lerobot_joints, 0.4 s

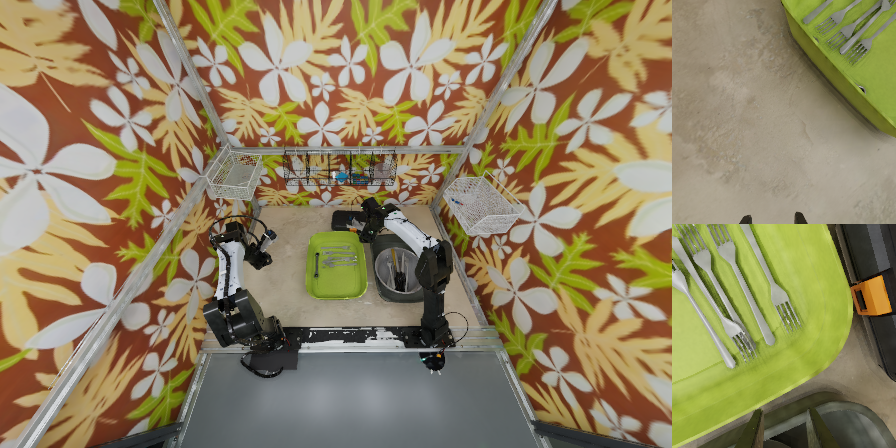R joints 28 118 110 -66 -10 -36, 396 -68 142, 15 26 -95, 90 -44 2, 28. L joints 23 81 72 -72 20 61, 271 355 174, 28 -25 -93, -65 -76 1, 28. Camera -119 64 893, 63 0 -78, -1 -100 0
{"right_j1.pos": 27.6, "right_j2.pos": 117.8, "right_j3.pos": 109.8, "right_j4.pos": -66.2, "right_j5.pos": -9.6, "right_j6.pos": -35.7, "right_grip.pos": 30, "left_j1.pos": 22.8, "left_j2.pos": 80.6, "left_j3.pos": 72.4, "left_j4.pos": -71.7, "left_j5.pos": 20.1, "left_j6.pos": 61.5, "left_grip.pos": 30}

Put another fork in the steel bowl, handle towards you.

{"right_j1.pos": 32.1, "right_j2.pos": 133.1, "right_j3.pos": 128.2, "right_j4.pos": -73.2, "right_j5.pos": -17.3, "right_j6.pos": -54.0, "right_grip.pos": 30, "left_j1.pos": 22.8, "left_j2.pos": 80.6, "left_j3.pos": 72.4, "left_j4.pos": -71.7, "left_j5.pos": 20.1, "left_j6.pos": 61.5, "left_grip.pos": 29}
